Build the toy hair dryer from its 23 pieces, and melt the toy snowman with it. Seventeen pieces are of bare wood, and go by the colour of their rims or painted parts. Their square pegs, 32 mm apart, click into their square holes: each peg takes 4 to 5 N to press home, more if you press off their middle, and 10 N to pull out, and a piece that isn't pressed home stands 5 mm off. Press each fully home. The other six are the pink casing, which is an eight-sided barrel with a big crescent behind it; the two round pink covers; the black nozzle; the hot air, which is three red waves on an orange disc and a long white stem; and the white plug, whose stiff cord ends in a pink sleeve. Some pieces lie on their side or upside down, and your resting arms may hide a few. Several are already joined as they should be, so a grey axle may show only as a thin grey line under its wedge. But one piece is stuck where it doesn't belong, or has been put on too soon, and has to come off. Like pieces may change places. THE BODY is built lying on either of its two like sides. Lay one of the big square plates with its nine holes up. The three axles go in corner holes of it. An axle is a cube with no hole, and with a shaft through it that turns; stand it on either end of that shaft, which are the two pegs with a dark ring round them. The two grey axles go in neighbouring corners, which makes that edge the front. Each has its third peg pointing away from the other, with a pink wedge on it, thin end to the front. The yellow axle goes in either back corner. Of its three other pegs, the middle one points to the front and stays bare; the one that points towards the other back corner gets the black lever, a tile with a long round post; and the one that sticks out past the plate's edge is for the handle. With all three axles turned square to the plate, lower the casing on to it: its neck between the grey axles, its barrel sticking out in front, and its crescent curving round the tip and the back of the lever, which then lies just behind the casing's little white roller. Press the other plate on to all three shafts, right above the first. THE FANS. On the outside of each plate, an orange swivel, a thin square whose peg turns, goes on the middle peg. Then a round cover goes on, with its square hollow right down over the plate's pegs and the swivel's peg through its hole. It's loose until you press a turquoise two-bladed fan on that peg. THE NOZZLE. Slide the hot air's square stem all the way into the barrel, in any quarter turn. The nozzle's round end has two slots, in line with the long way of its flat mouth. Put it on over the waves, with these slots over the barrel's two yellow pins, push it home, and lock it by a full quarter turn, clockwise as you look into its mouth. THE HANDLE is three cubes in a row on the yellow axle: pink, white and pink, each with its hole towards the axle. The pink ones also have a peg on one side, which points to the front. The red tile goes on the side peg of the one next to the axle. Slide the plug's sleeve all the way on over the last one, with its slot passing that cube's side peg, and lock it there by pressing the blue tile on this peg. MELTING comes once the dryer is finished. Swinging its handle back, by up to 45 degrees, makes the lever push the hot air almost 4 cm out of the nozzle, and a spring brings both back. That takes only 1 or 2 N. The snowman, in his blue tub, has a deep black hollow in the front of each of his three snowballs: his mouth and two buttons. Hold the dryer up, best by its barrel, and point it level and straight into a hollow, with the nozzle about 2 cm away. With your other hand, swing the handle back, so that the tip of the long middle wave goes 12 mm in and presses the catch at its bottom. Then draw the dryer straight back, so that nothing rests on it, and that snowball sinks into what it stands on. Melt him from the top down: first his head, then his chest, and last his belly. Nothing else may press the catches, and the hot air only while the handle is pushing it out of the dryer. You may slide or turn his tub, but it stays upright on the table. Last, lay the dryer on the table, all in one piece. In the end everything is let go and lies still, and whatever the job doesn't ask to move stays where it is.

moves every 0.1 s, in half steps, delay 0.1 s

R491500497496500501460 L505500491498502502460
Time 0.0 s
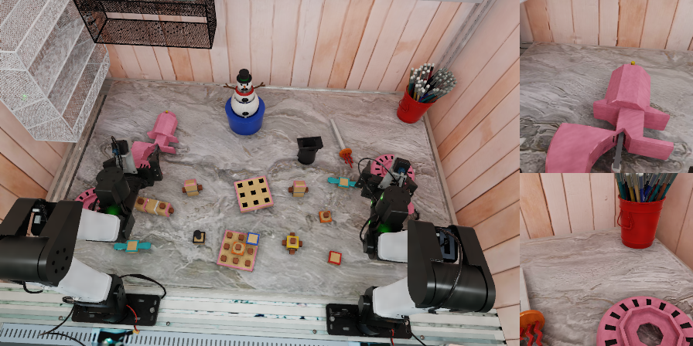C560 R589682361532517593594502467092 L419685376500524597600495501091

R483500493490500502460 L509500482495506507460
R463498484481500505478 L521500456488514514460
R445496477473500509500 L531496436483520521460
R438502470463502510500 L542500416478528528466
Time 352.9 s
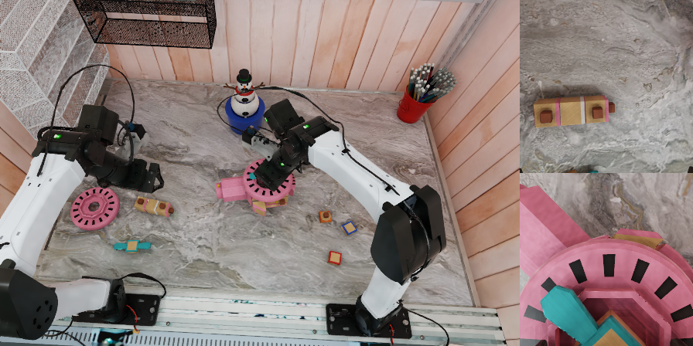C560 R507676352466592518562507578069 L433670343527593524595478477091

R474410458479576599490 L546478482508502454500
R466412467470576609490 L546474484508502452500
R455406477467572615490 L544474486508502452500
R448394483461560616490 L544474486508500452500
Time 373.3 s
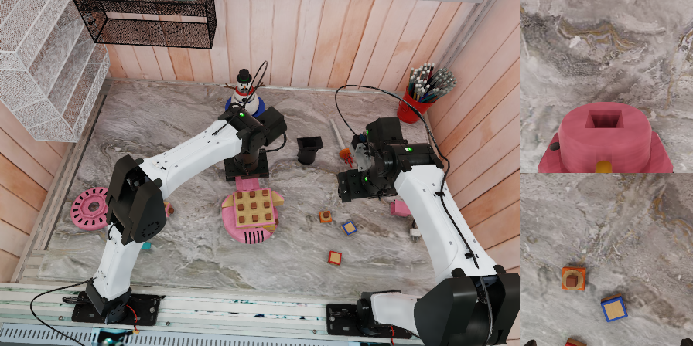C560 R561673338496597524599501514081 L494686356499599513599500512060

R502508487491500497500
R502508489494500499500
R502508489494500499500
R500506490494500499500
R501506492494500499500
R501506492494500499500
R501506492494500499500
R501506492494500499500
R501506492494500499500
R501506492
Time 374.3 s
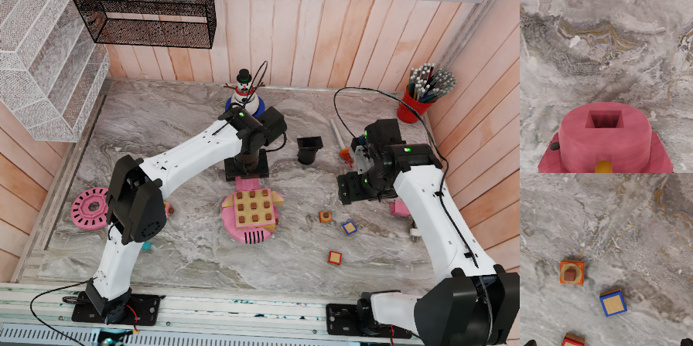C560 R562673337496597523599500514081 L494686356499599513599500512060

R501504494
R500504498
hold
hold
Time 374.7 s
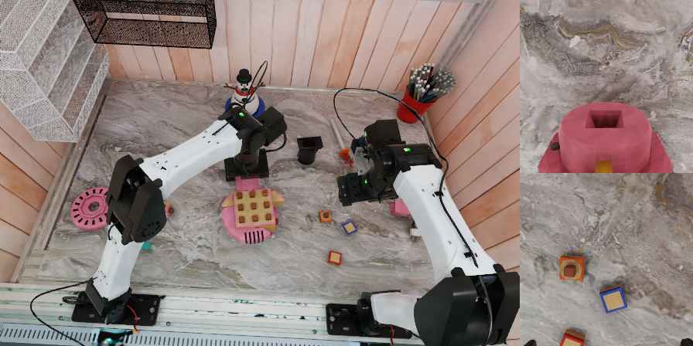C560 R562674336497598521599500514081 L494686356499599513599500512060

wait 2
L500508500
L500514500
L500524500
L502532502
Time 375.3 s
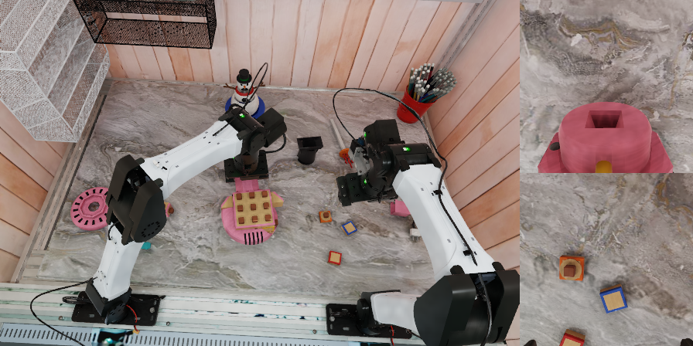C560 R562674336497598521599500515081 L493688356498599512599501512060

L505534503
L507532507
L510526508
L510520508
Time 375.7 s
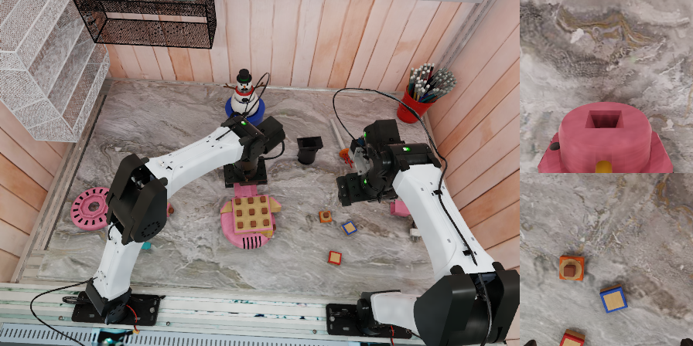C560 R562674336497598521599500515081 L492694355497599511599502512060

L508512509
L507508507
L507508507
L507508507
L507508507
L507508507
L507508507
L507508507
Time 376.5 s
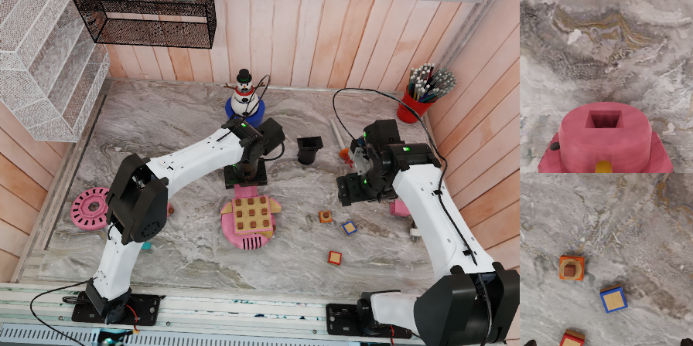C560 R562674336497598521599500515081 L492695355497599512599502512060

L507508507
L507508505
L505508505
L505508505
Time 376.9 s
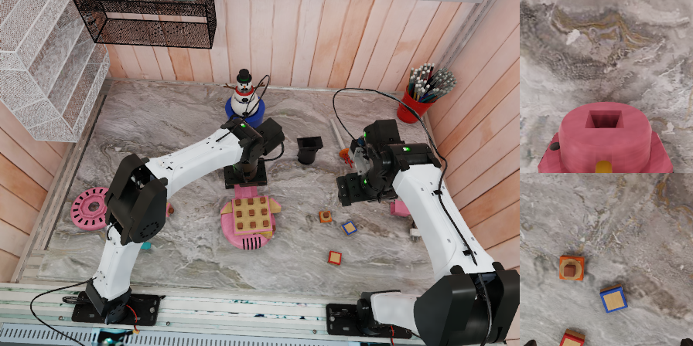C560 R562674336497598521599500515081 L492694355498599512599501511060

L505508505
L505508505
L505508505
R489506498496502501477 L503504504
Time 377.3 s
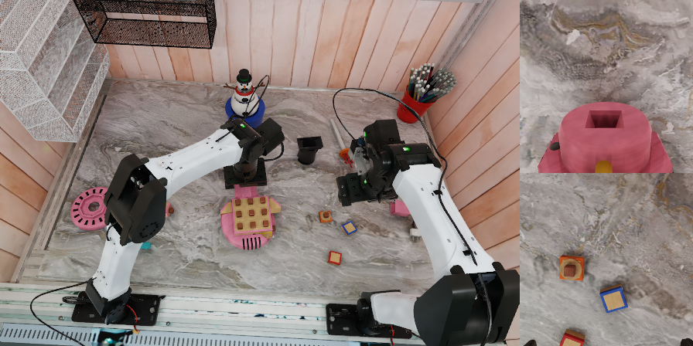C560 R562674336497598521599500515081 L492694355498599512599501511060

R481514495490504500477 L498500502500498500490
R456534489477508498488 L498500502500498500520
R438548484469514497500 L498500502500498500520
R443550486471516497500 L498490502502500500515
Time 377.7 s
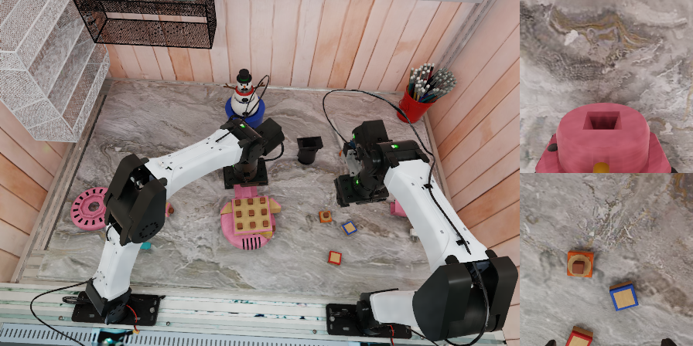C560 R555679335498599510599501516059 L493695356500599513599499511078

R457548487477518498500 L494480499502500500500
R481536495487518498500 L494462499506500497500
R494530499496514499500 L494442499509500492500
R500522498498510500500 L494436499509500492500
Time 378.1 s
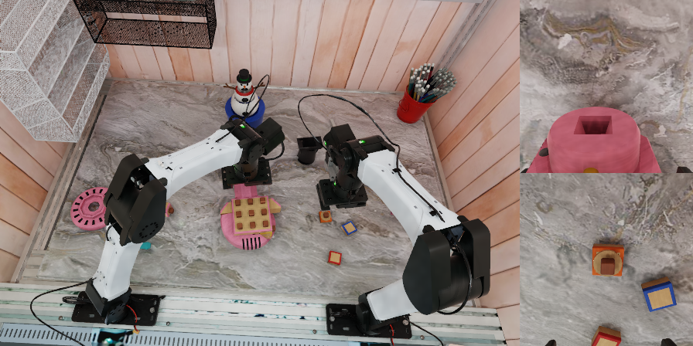C560 R550686334500600501600500510059 L494694356501599514599498512079

R502516498 L494436501509500492500
R500510498 L493440495502500500500
R501508496 L494440489497500507500
R501508496 L493436483493500509500
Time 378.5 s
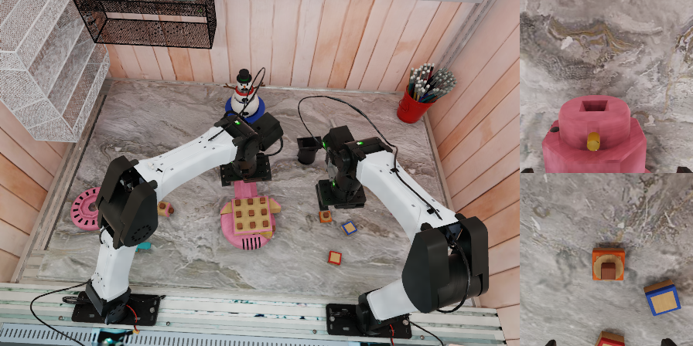C560 R550687334499600501600500508059 L494688356504599517599494511079

R501508496 L488448478490500514500
R501508494 L480480477487500517500
R501508494 L476500480487500517500
R501508494 L477506484490500514500
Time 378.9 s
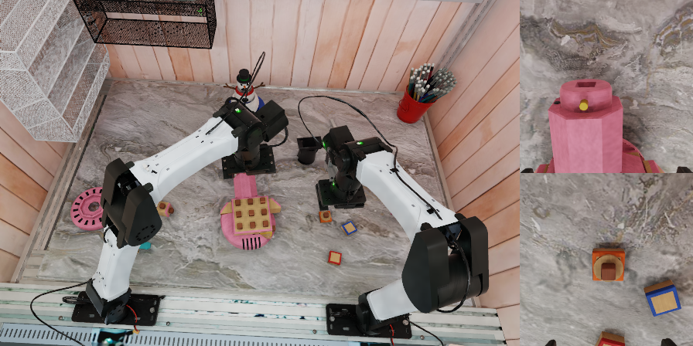C560 R550687334499600501600500508059 L495679355502599515599496511079

R501508494 L484502489493500509500
R501508494 L489498494497500507500
R501506496 L489498494497500507500
R502504498 L489498494497500507500
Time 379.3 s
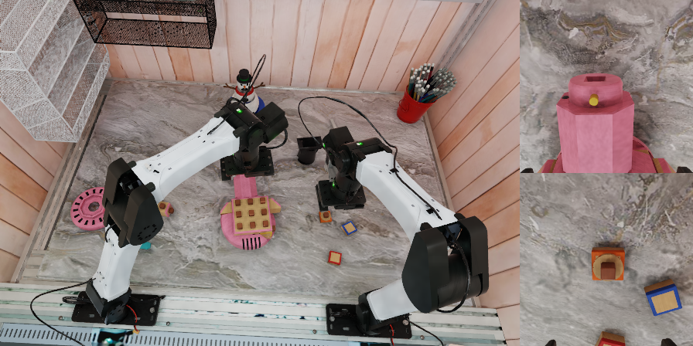C560 R550688333500600500600500507059 L494680354501599514599497511079

L489498494497500507500
L489498494497500507500
L489498494497500507500
L491498495497500507500
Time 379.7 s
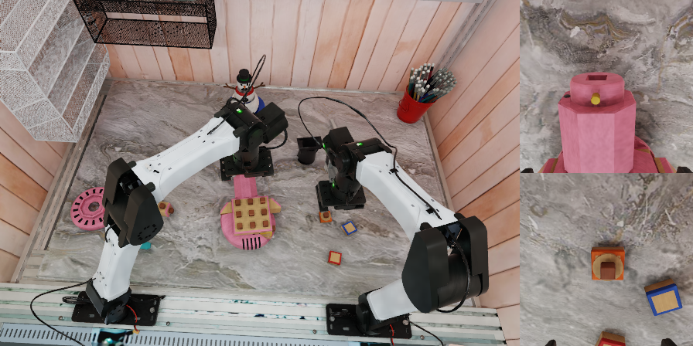C560 R550688333500600500600500507059 L494680354500599513599499511079

L494498499
hold
hold
hold
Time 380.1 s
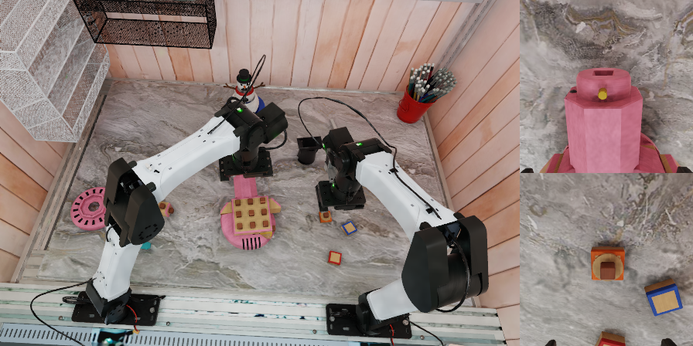C560 R550688333500600500600500507059 L493680353499599512599500511079

hold
L501498504
L499498504
hold
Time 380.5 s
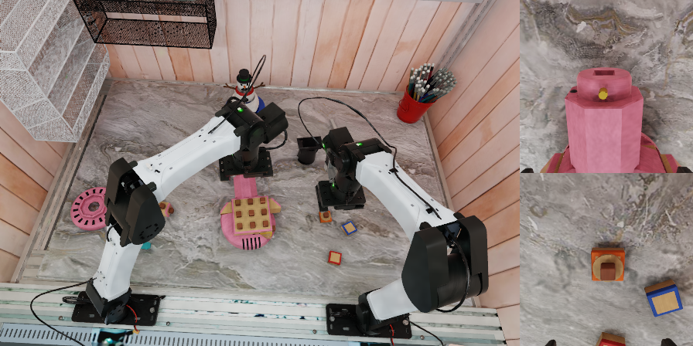C560 R550688334500600500600500507059 L493680353499599512599500511079

hold
hold
R500522500
R498544500
R498562498
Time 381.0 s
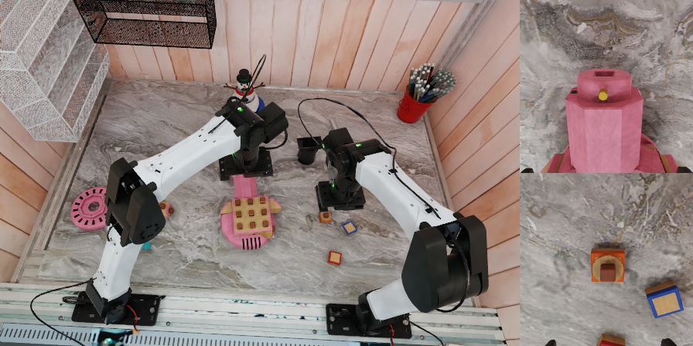C560 R550691333500600499600500507059 L493680353498599512599501512079

R497564505502502500500
R496558513506502501500
R495552519508502501500
R495550519509502503500
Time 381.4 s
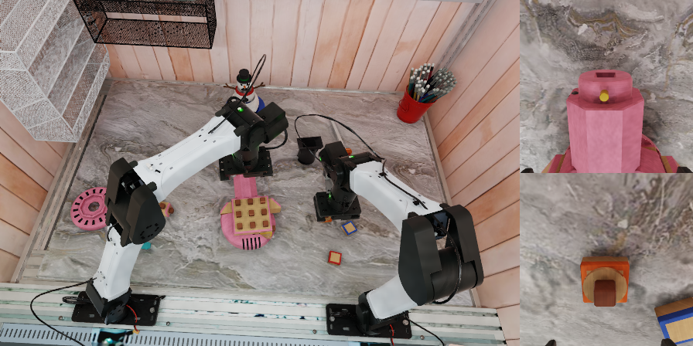C560 R550702331501600497600500506059 L493680354498599512599501512079

R495550517509502503500
R495532515508500501500
R495516515506500501500
R495500517506500501500
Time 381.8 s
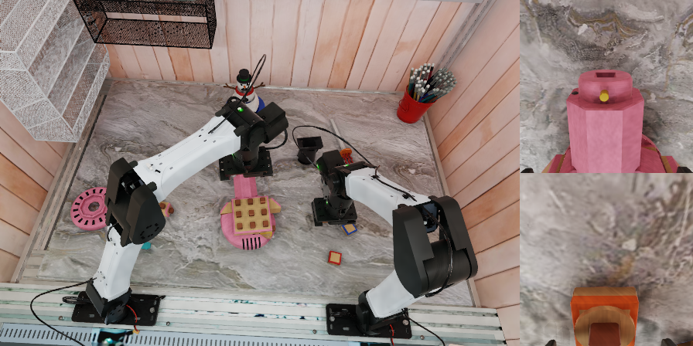C560 R550708331500600498600500506059 L493680354498599512599501512079

R496498513
R497496509
R497496507
R497496507
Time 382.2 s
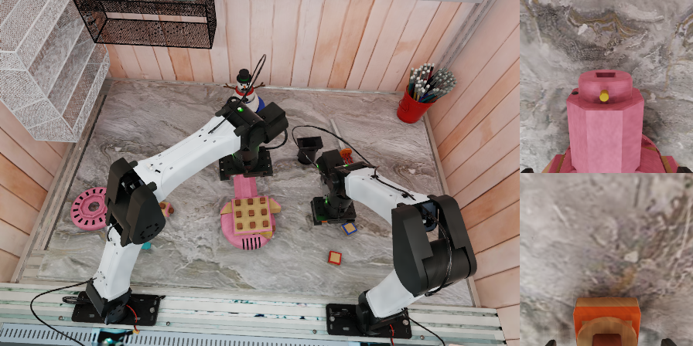C560 R550708332500600499600500506059 L493680354498599512599501512079

R497496507
R497496507
R497496507
R497496507
R497496507
R497496507
R497496507
R499496506
R501496504
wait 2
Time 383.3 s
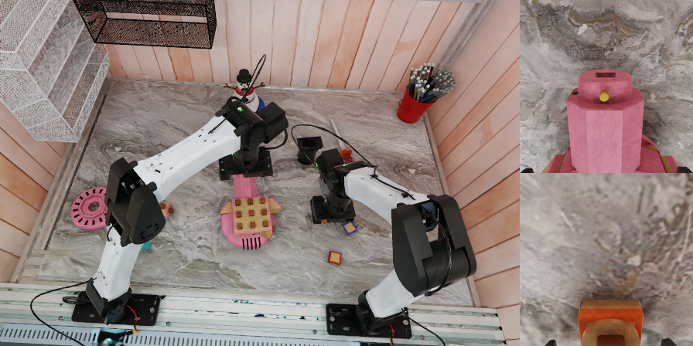C560 R549708333500600500600500506059 L493680354498599512599501512079

hold
R502500502502500500460
R502500502502500500460
R502500500500500500479
R502500500500500500489
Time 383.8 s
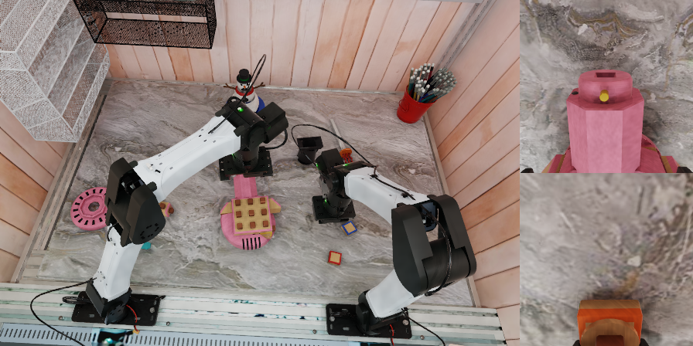C560 R549708333500600500600500506030 L493680354498599512599501512079

R502500500500500500489
R502500500500500500489
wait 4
R502490500 L494492499
R502480500 L487484498502502500500
R500452498 L468460493502506500500
R498428498 L452436490502510498500
R484408493 L424424485504512497500
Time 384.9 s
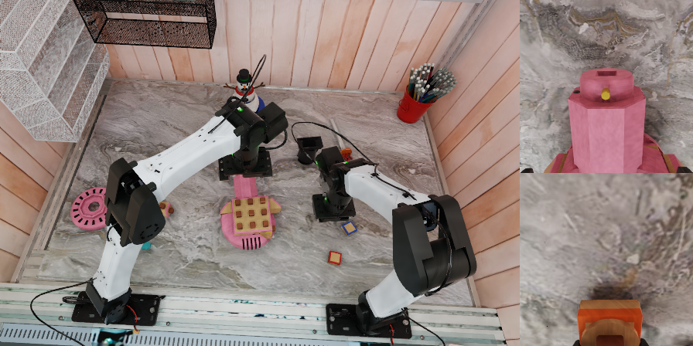C560 R549704334500600500600500506030 L492678353498599512600501509079

R473402486 L404424484504514497500
R449402474 L385448479504518499500
R433404467494500499490 L379472478504522499500
R418398461493502497490 L366490478504528499500
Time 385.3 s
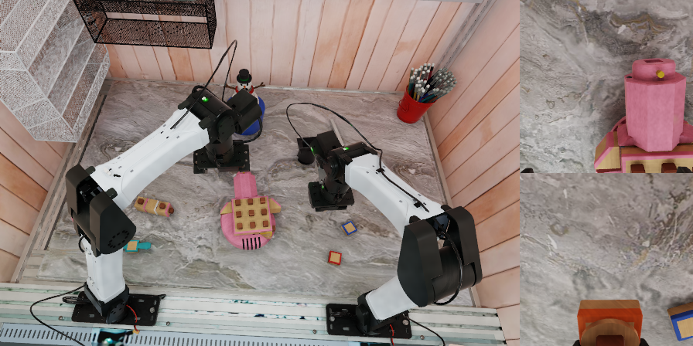C560 R541689335498600503600501509030 L474668350498599514600502503079

R412394460493504497490 L361492483509532494500
R408410459491506495490 L368492488511534492500
R408432459487506494490 L378490489513536492500
R401464458486508492490 L401498493511536492500
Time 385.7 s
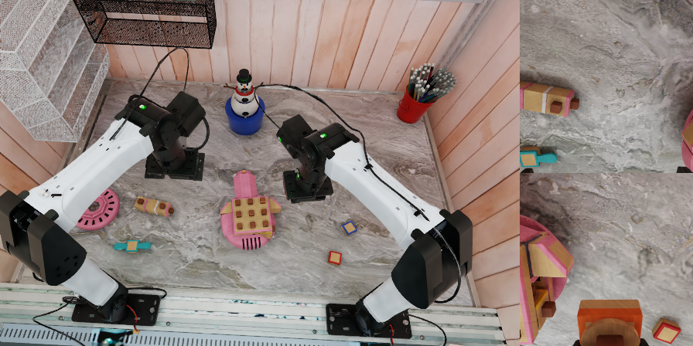C560 R522671333496600506599504513030 L449667346499599515600502493079

R394480460486508492490 L416510494509536492500
R399494465490508492490 L430528496507532495500
R408498471493508493490 L438540496507530495500
R439510478493508495490 L460536501509524492500
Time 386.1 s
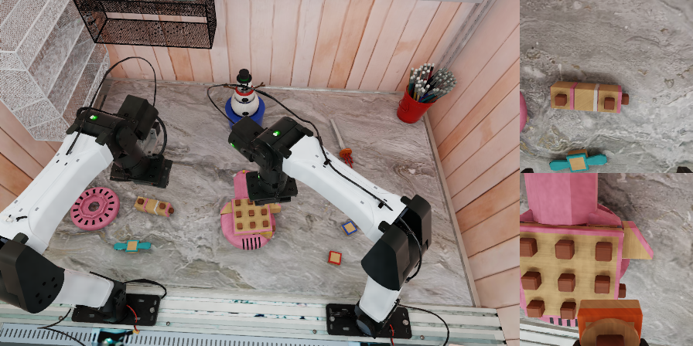C560 R505669329497600502599502514030 L434670344500599516599502483079

R463518484495508495490 L475524506511520492500
R488524490495508495490 L494508511513516492500
R497524494497506496490 L504500511511512492500
R499518496 L508498509509508492500
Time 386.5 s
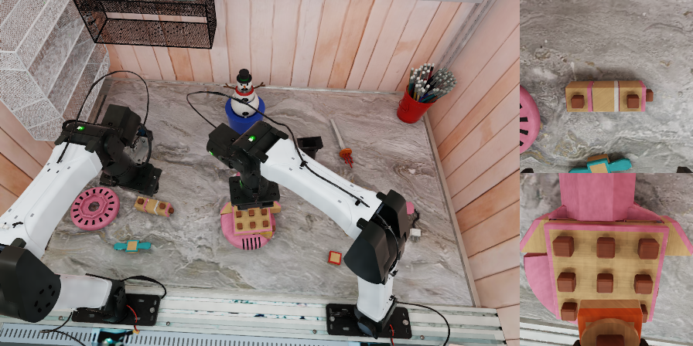C560 R498671327499600501599501512030 L429675343502599516597502476079

R501516494 L507498507507504493500
R499510494 L507498505507502493500
R501508494 L505498503505500493500
R501506494 L505498503505500493500
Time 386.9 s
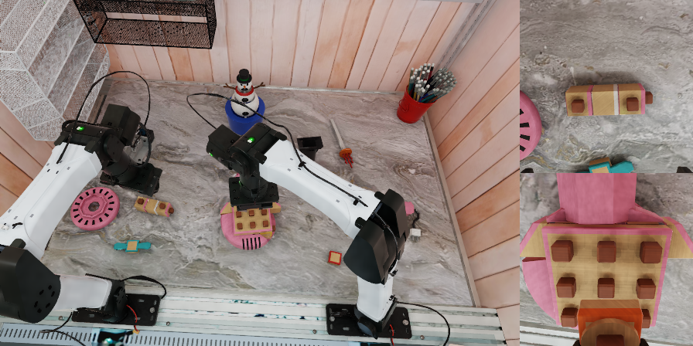C560 R498672327499600501599501510030 L429675344502598517596502474079

R501508494 L505498503505500493500
R503506493 L505498503505500493500
R503506493 L507498503505500493500
R503506493 L504498501505500493500
R503506493 L504500501
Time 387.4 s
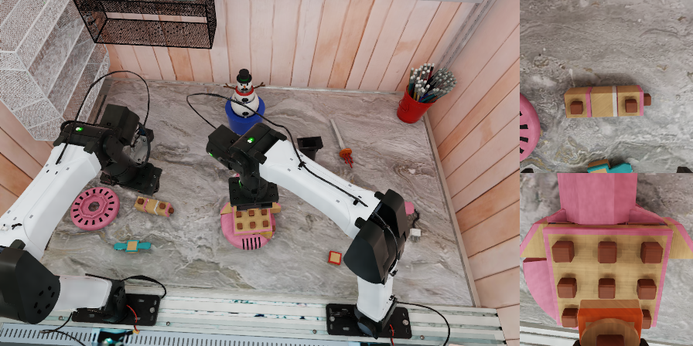C560 R498672327499600501599501510030 L429675344504598518596501474079

R503506493
R501506494
R501504496
hold
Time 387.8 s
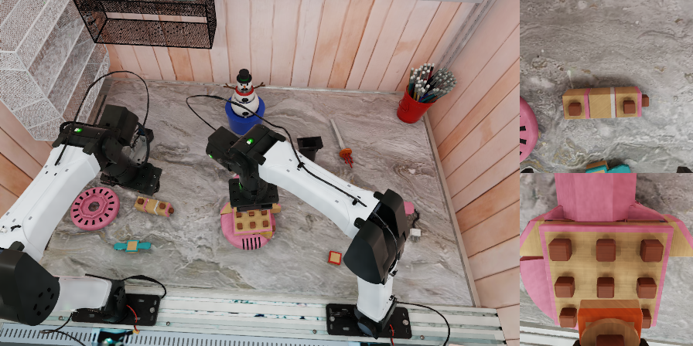C560 R498673327500600500599500511030 L429675344505598519596500474079

hold
hold
hold
hold
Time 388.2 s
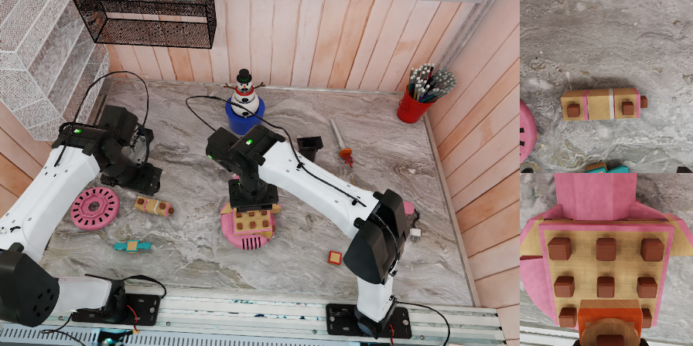C560 R498673327500600500599500510030 L430675344506598520596500474079

hold
R498520498504502501490
R495540497509502505490
R495532497509502505490
R489504506512502508490
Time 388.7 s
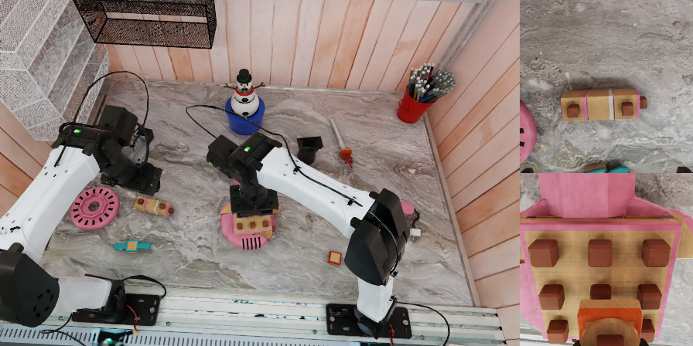C560 R499680324503600498599498510030 L430675344506598520596499474079

R486482515512502510490
R493484509509502507490
R497486507507500505490
R499486504507500503490
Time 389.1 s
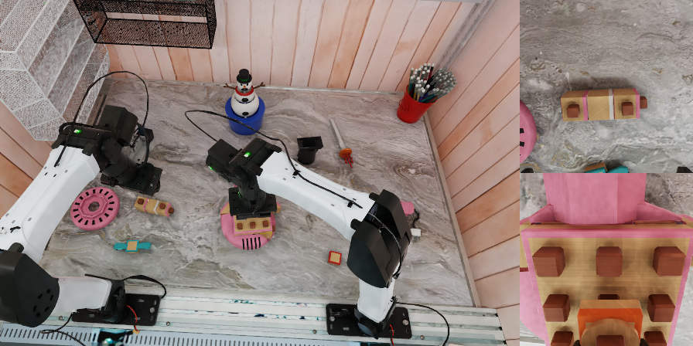C560 R497680326500600501600500509030 L430675344506598520596499474079

R500486502505500503490
R500486502
R502486502
R500486502
R502486502
R500484502
R500484502
R500484502
R500484502
R503492504504498501490
R503500506502498500490
R503504506
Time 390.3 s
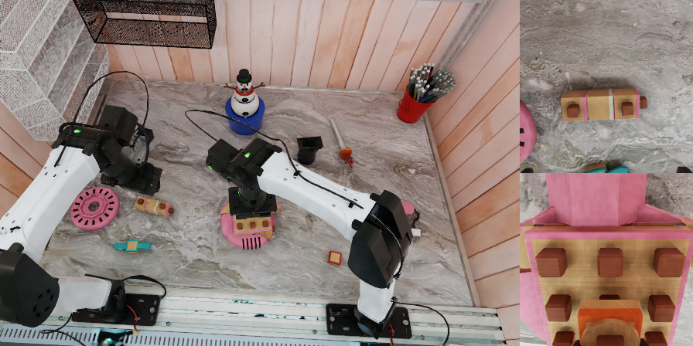C560 R497680326499600502600501509030 L430675344506598520596499474079

R503506506
R503504504
R502504502
R502504502
R502504502
R503504504
R502504502
R502504502
R502504502
R502504502
R502504502
R502504502
R502504502
R500502502
hold
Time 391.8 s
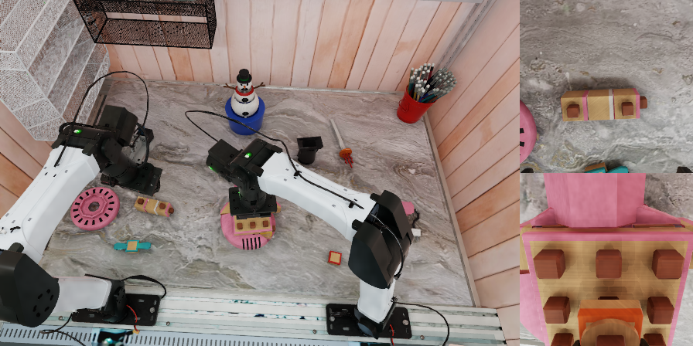C560 R498680326499600503600500509030 L430675344506598520596499474079

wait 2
R498506502498500498490
R498514500
R498520500497500494490
R498528500495500493490
R500528500495500493490
R498524500495500495490
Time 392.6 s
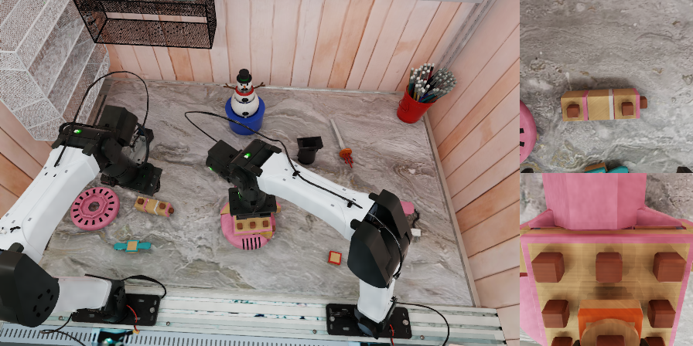C560 R497681326500600502600500509030 L430675344506598520596499474079

R500512500
R500504500498500498490
R500504500
R500504500
R500504498
R500504498
R500506500
R500506500
R500506498
R500504498
R500504500
R500506498
R500504500
R500504498
R500504500
R502512498
R504518497
R509532492493502493490
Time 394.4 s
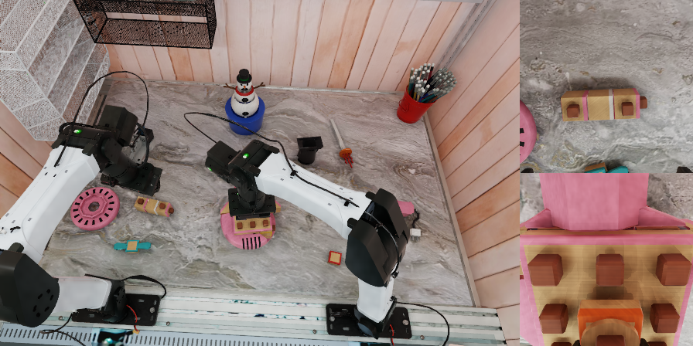C560 R497682326501600502600499509030 L430675344506598520596499474079

R514544487488502490490
R515548483485500486490
R519554480483500485490
R517548483485500484490
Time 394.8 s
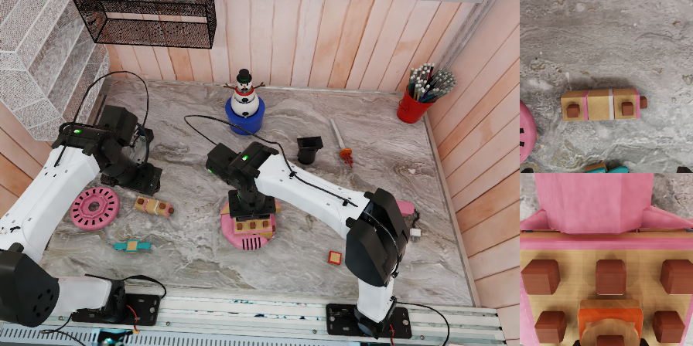C560 R497683326501600501600499510030 L430675344506598520596499474079

R516542485487500486490
R509524492492500491490
R502508500500500498490
R500502502
R499498504502500500490
R499498504
R499498504
R501498504
R501498504
R501498504
R501498504
R501498504
R501498504
R501500504
R501500504
R499498504
hold
R499498504
R500500502 L486502498500492500513
R500500500500500500490 L473504497500484500513
R500500500500500500514 L438510493500462500507
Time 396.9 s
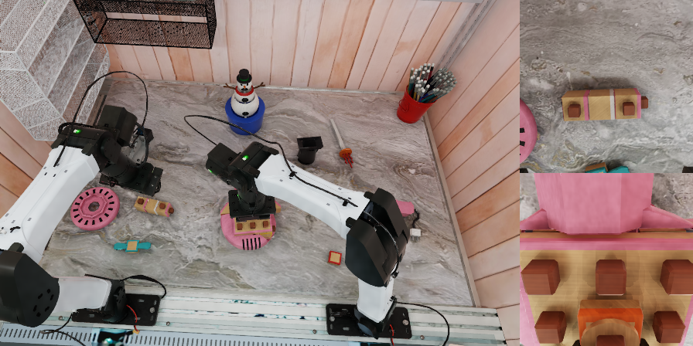C560 R497683326501600501600499510030 L429675344506598520597499475088

R500500500500500500509 L411514491500444500500
R500492500501500504506 L374518489502418500500
R500482498503500506500 L354522491504404501500
R500464498506500511500 L355522493504404501500
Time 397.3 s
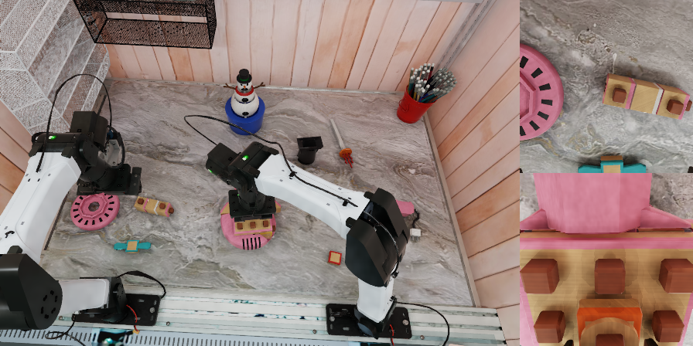C560 R498683326501600501600499510039 L409678341499598518599499514091

R499444496511500516500 L367518495505410503500
R500442498511500516500 L401520503505432503500
R499452496509500515500 L428530508502450502500
R500460498501500504500 L460536513502472502500
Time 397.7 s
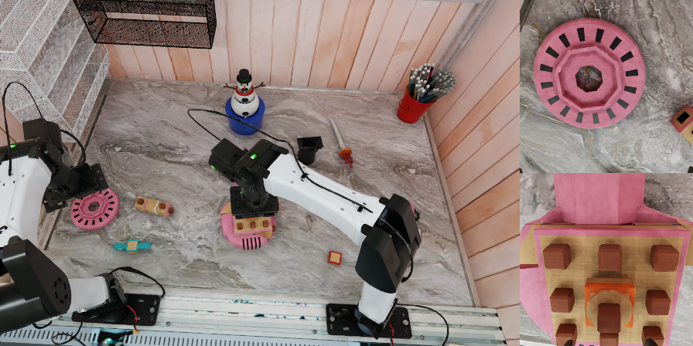C560 R498677326495600506599504510039 L393680339491598517587499549091

R497460496495500497500 L476538514502484502500
R497456496493500495500 L486526515502492502500
R501468494490500490500 L490514514502494502500
R508490490488500488500 L490506512
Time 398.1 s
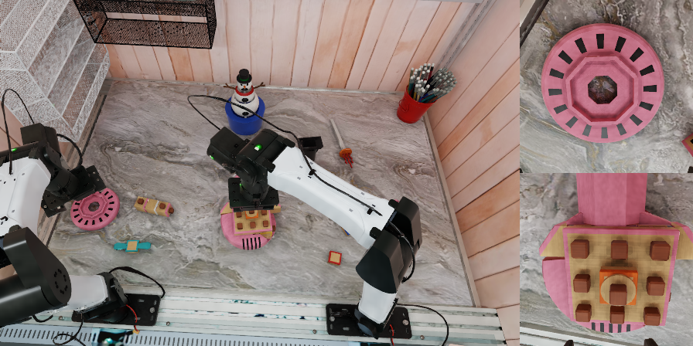C560 R496668327493599508599506510039 L389685340490598517583499556091

R510504488490500490500 L493506507
R510510488492500491500 L493506507
R507508491493500495500 L493506507
R503508493495500497500 L495506505
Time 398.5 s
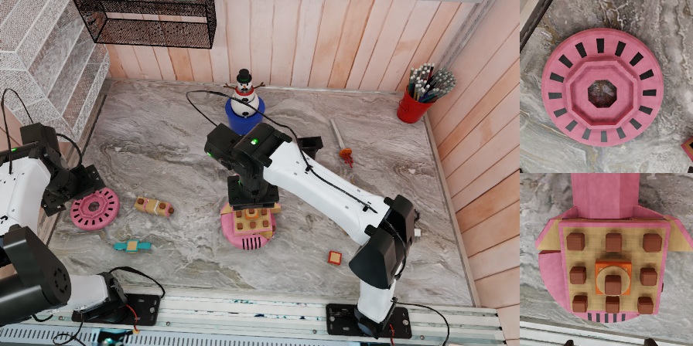C560 R497667326496600505599503510039 L389685341490598517582499557091

R501508496 L495506505
R499508496 L495506505
R499508496 L495506505
R499508496 L495506505
R499508496 L495506505
R499508496 L496504503
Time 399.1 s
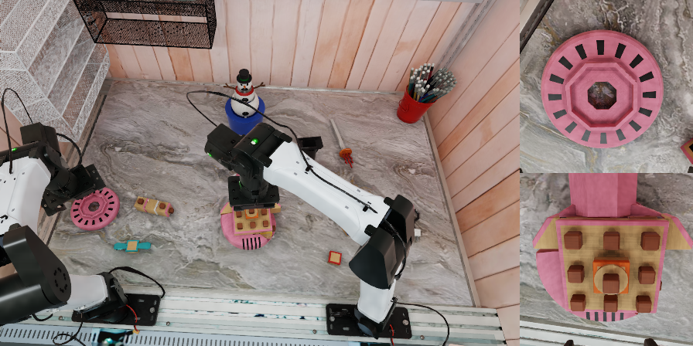C560 R497667326497600505599503510039 L389685341490598517582498557091

R499508496 L496502501
R499508496
R499506496
R499504496
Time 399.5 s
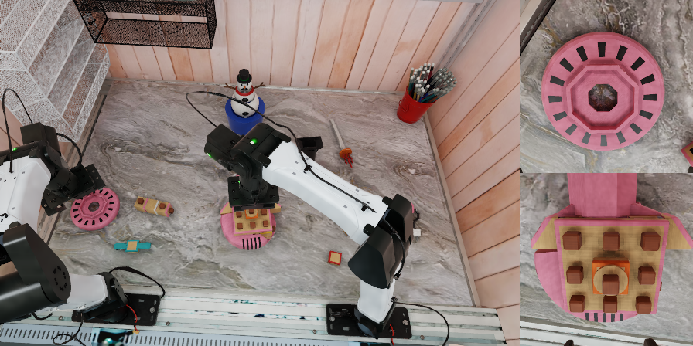C560 R497668326497600504600502510039 L389685341490598517582499558091

R499502496
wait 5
L497522505
L493544507
L490562510
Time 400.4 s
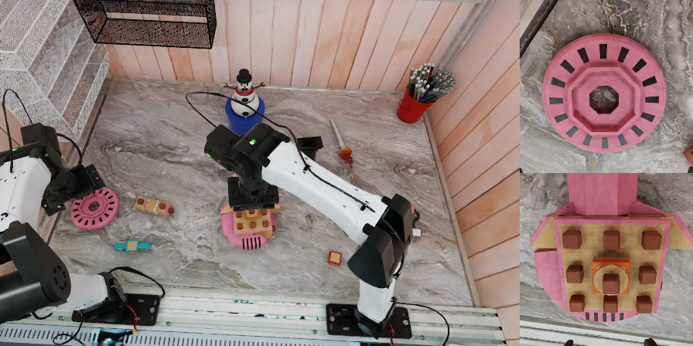C560 R497668326497600504600502510039 L388687341489598517581499558091

L488566514
L488556522505502503500
L488550526507504505500
L486546527507504505500
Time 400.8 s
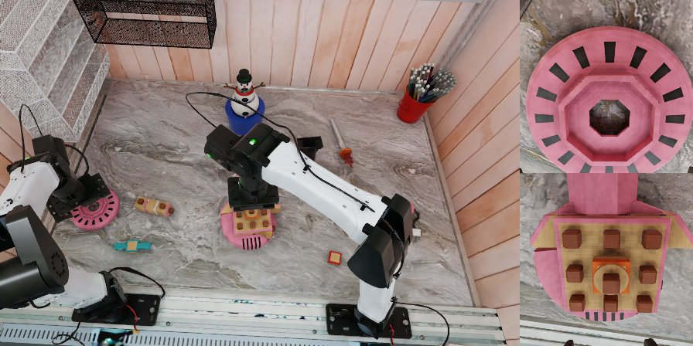C560 R497668326497600503600502510039 L387698341490599514581500559091

L488546524507504505500
L491530520507504503500
L493512516507502503500
L494498513505502503500
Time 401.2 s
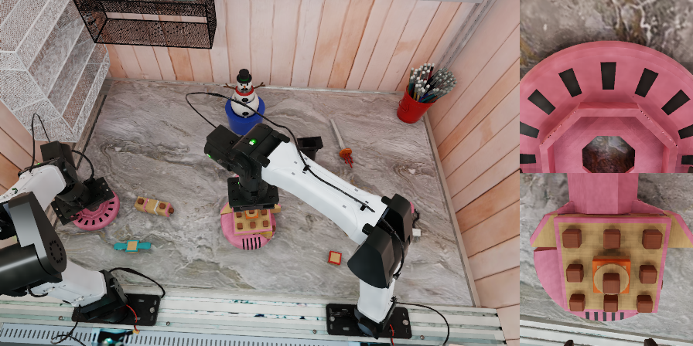C560 R497668326497600503599502510039 L386706343489598515581500559091

L497496509
L499498504
L501498504
L501498504
L501498504
L501498504
L501498504
L501498504
L501498504
L501498504
L501498504
